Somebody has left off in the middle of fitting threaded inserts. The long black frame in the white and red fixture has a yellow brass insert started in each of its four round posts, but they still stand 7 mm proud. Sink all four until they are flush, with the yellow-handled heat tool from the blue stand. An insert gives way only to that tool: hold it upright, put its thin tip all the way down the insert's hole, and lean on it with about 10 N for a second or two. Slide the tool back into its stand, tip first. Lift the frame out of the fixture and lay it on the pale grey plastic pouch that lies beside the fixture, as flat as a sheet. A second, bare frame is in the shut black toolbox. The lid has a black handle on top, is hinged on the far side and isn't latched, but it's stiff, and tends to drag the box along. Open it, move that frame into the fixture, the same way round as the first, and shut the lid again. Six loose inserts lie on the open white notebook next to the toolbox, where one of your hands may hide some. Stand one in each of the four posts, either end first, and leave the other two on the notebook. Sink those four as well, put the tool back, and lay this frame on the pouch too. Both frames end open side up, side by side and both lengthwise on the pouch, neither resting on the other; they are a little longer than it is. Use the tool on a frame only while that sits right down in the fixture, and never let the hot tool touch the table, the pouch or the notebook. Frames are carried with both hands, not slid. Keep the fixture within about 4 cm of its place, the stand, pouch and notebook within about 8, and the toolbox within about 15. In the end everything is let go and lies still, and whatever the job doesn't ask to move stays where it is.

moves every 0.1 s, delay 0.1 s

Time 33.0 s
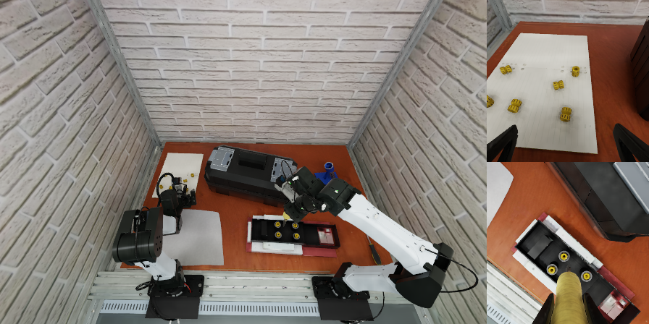C551 R546668331475592530578500563027 L436708375497546589600498505094

R487491506504501503490
R489492505504501503490
R491491504504501502490
R494490504504501503490
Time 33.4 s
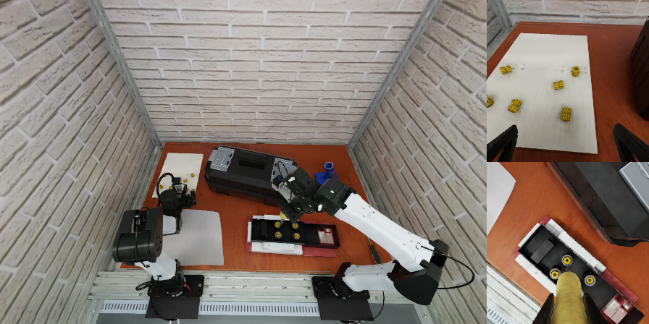C551 R544668331475592531578500563027 L436708375497546589600498505094

R495490504504500503490
R495490504504500503490
R495490504504500503490
R495490504504500503490
R496490504503500503490
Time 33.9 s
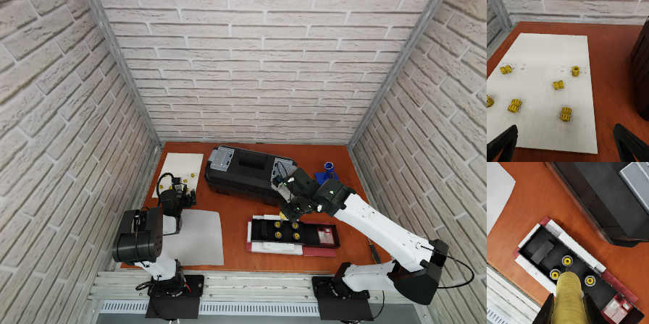C551 R544668331475592531578500563027 L436708375497546589600498505094

R496491504503500503490
R496494503502500502490
hold
R503503497
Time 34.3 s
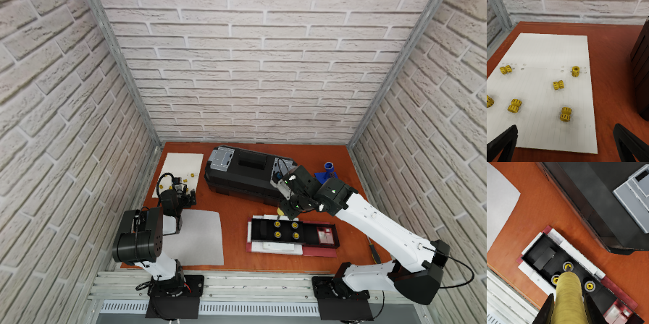C551 R542665333472589535578500563027 L436708375497546589600498505094

R504504497
R504504497
R504504497
R504503497
R503503497
R502503498
R502502499
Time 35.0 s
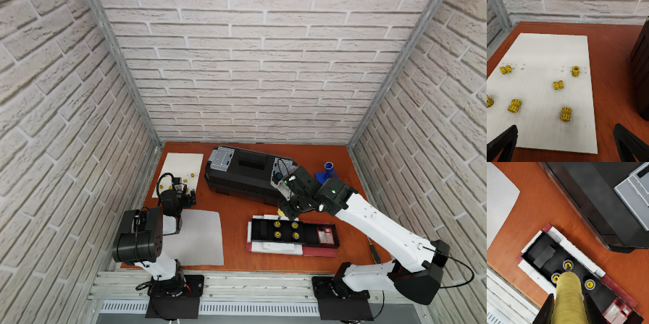C551 R543665333473590534578500563027 L436708375497546589600498505094

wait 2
R499502500
R498503501
R497506502499500499490
R496508502498500498490
R495511503497500497490
R494512504497500497490
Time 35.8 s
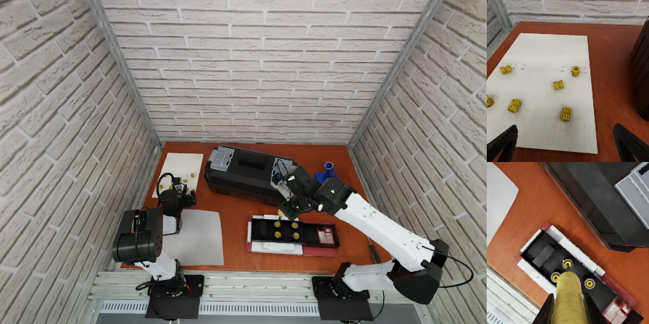C551 R543667333474591533578500562027 L436708375497546589600498505094

R495509503498500498490
R497505502
R498503501
R498502501
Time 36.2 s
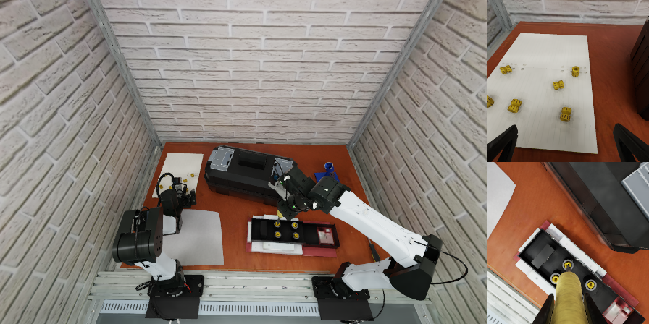C551 R542669333476592531578499562027 L436708375497546589600498505094

R498502501
R498502501
R498502501
hold
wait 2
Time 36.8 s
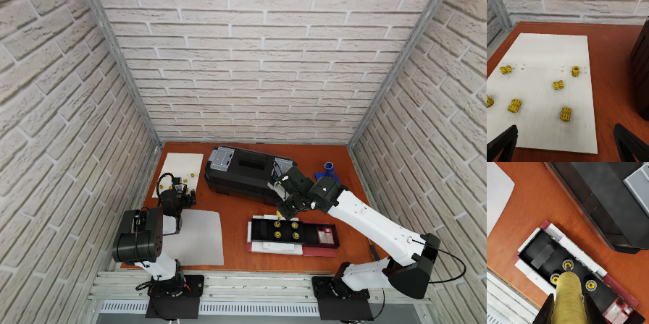C551 R541669333476592531578499562027 L436708375497546589600498505094

R500503500
R501508500
R501514499501500501490
R502518498
R503516498
R504512497
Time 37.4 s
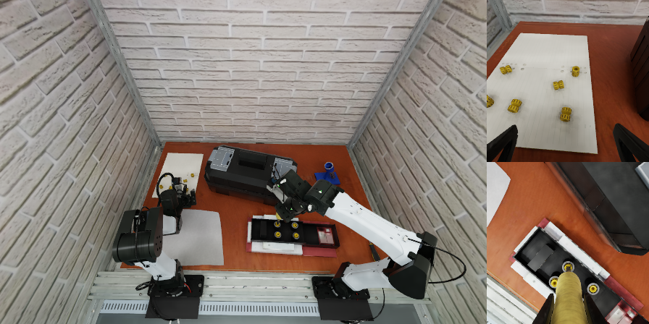C551 R541674333477592530578499562027 L436708375497546589600498505094

R504513497500500501490
R504517496
R504521496497499497490
R505522495496499497490
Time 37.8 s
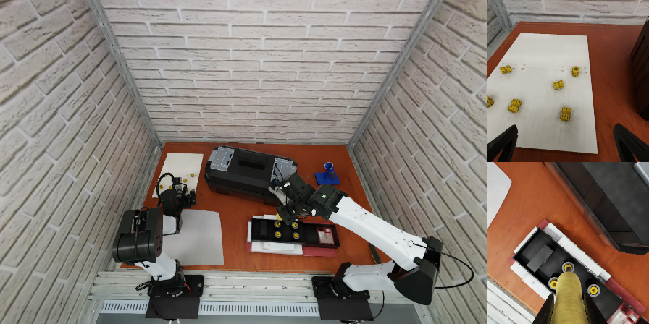C551 R542675333474591533578499562027 L436708375497546589600498505094

R506523495495499496490
R507523494495499495490
R507522494495500495490
R507522494495500495490
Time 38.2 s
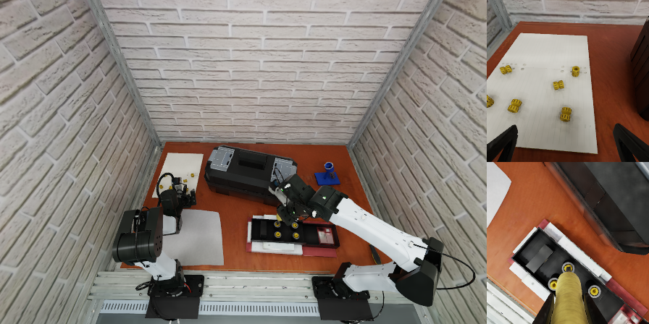C551 R542676333474591533578500562027 L436708375497546589600498505094

R507521494495500495490
R507521494495499495490
R507522494495499495490
R507522494495499495490
R507522494495500495490
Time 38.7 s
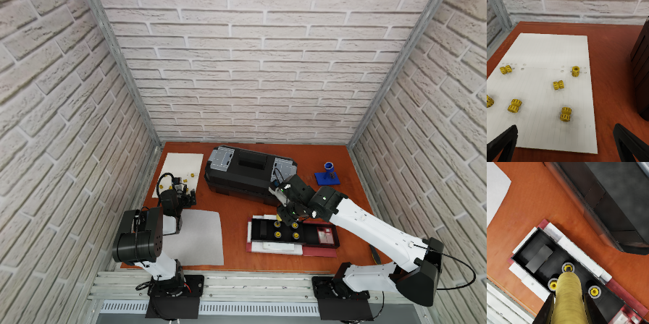C551 R542676333474591533578500562027 L436708375497546589600498505094

R507523494494500495490
R507523494494499495490
R507523494494499495490
R507523494494499494490
R507524494494500494490
R507524494494500494490
R507524494494499494490
R507524494494499494490
R507525494494499494490
R500500500500500500490
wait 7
R500492500
R499483501499500499490
R499474501
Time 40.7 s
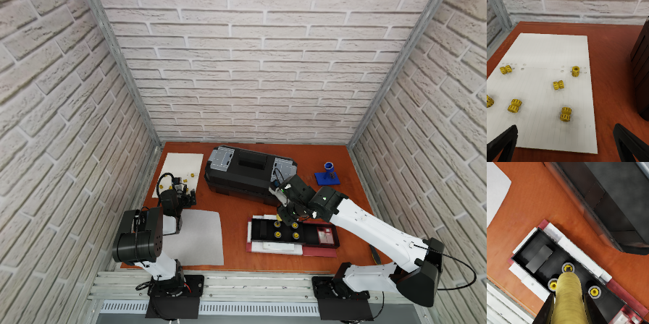C551 R542675333474591533578500562027 L436708375497546589600498505094

R499468501498500499490
R500470500
R500474499
R503485488
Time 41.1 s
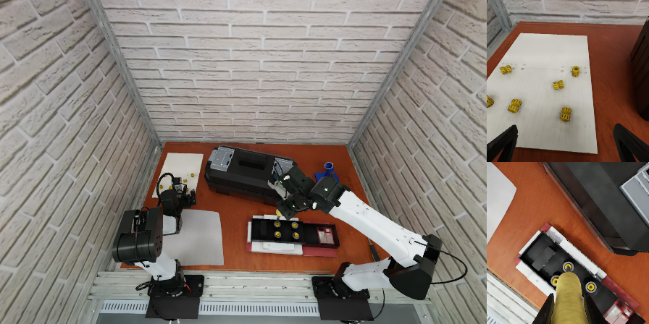C551 R541667334475591533578499562027 L436708375497546589600498505094

R505494478499499500490
R505498473
R507497477
R509498482501502502490
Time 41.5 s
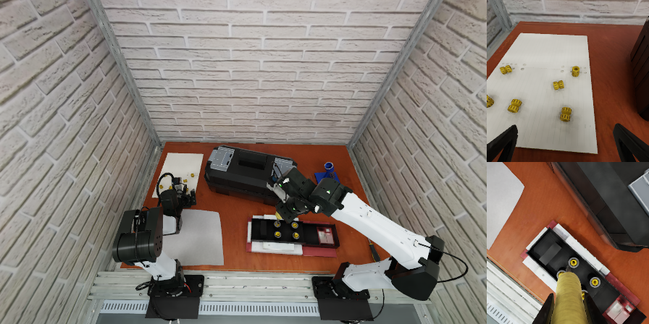C551 R540665329474591531577500564027 L436708375497546589600498505094

R508500486501502501490
R507502487
R505500489502501502490
R505500490502502502490
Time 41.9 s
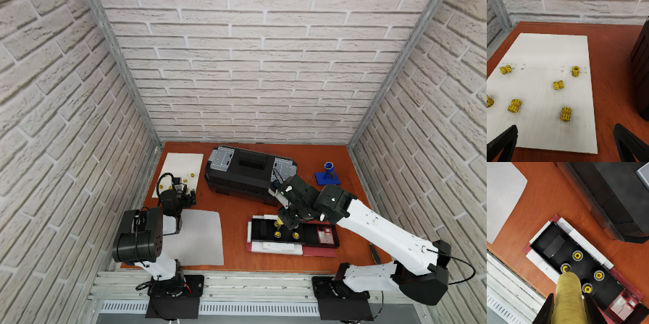C551 R541666324474591531577500564027 L436708375497546589600498505094

R505499491502502503490
R503498493503501503490
R502498496502501503490
R502497498502501502490
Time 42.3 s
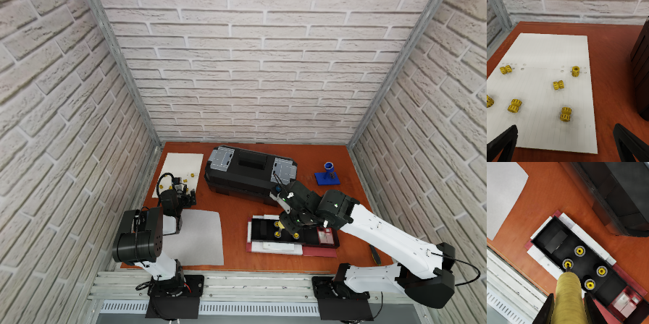C551 R542667321474591532577500564027 L436708375497546589600498505094

R501496500502501502490
R501496500
R501496500
R501496500
R501497500
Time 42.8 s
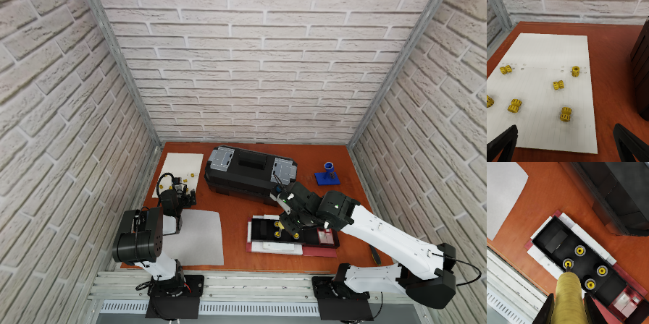C551 R542667322473591532577500564027 L436708375497546589600498505094

R501497500
hold
hold
hold
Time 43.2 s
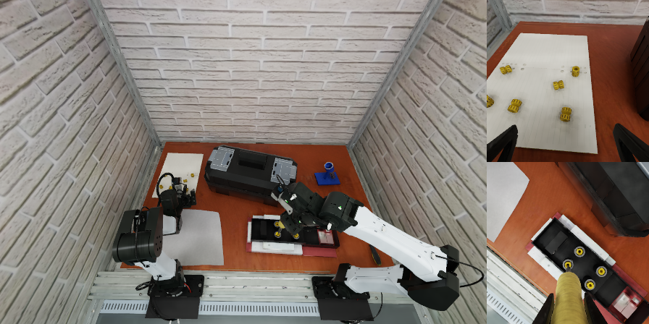C551 R542666321472590534577500563027 L436708375497546589600498505094

hold
R500501499
R499501499
R498504500499500499490
R497505501498500498490
R496508502498500497490
R495510503497500496490
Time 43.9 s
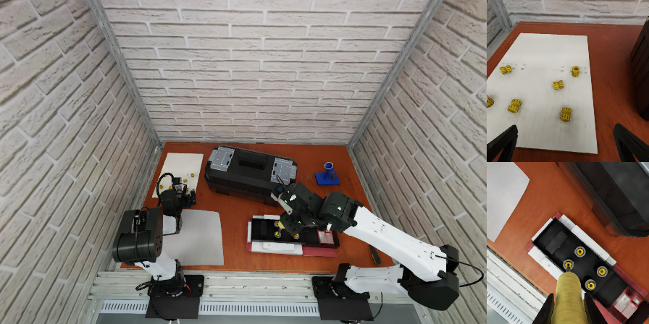C551 R542666321473590533577500563027 L436708375497546589600498505094

R495510503497500496490
R496506502
R498503501
hold
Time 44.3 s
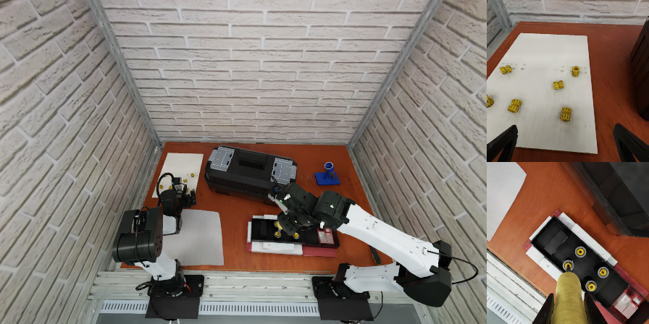C551 R541669322475591532577499563027 L436708375497546589600498505094

hold
R499505500
R499510500
R500515500
R500521500
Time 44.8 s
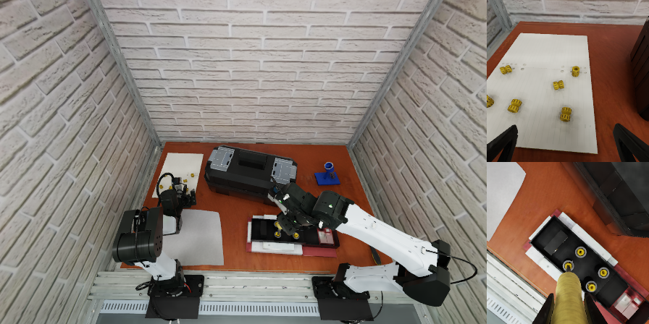C551 R541671322476592531577499563027 L436708375497546589600498505094

R502521499
R503518498
R504515497
R504519497498500498490
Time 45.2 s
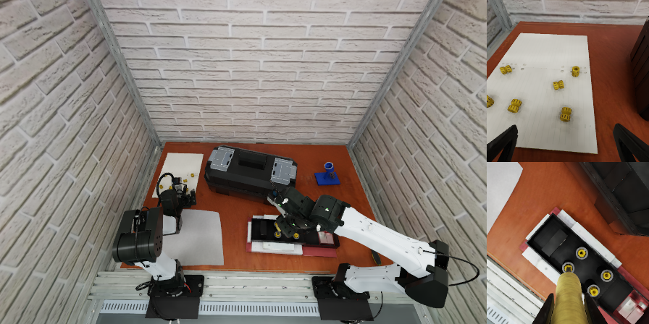C551 R541674322475591532577499563027 L436708375497546589600498505094

R504522497497500496490
R505524497496500495490
R506524496495500494490
R508524495495500494490
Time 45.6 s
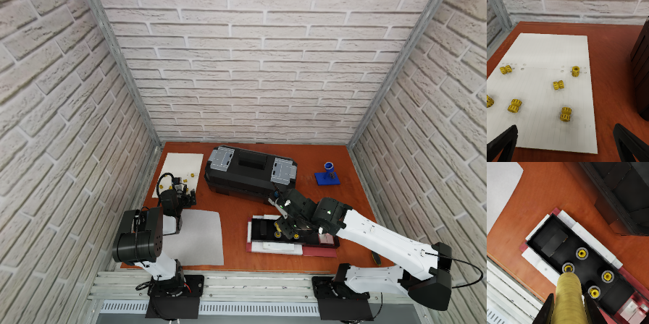C551 R541675322474591533578499563027 L436708375497546589600498505094

R508523494495499494490
R508523494495499494490
R507522494494499493490
R507523495494499493490
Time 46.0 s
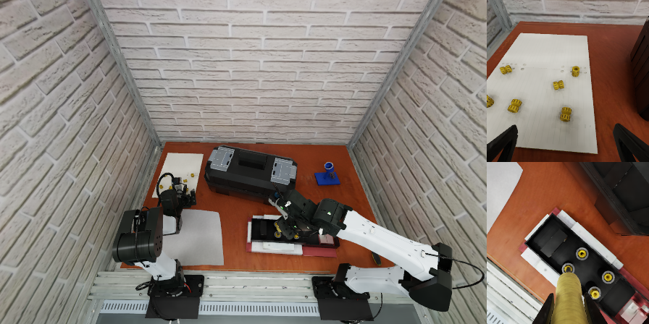C551 R541676322473590533578499563027 L436708375497546589600498505094

R507523495494500493490
R507524495494500493490
R507524495494499493490
R507525495494499493490
R507525495494499493490
R507525494494499493490
R507525494494500493490
R507525495494500493490
R507525495494499493490
R507525494494499493490
R507525494494499493490
R507525494494499493490
R500500500500500500490
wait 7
R500492500
R500484500
R499475500
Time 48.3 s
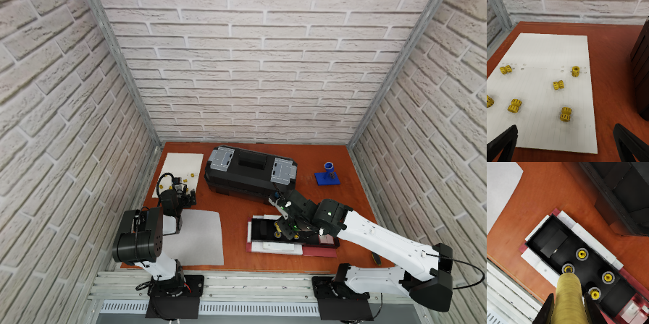C551 R541675322473590534578499563027 L436708375497546589600498505094

R500470499499500499490
R500472499
R501475499
R513484496
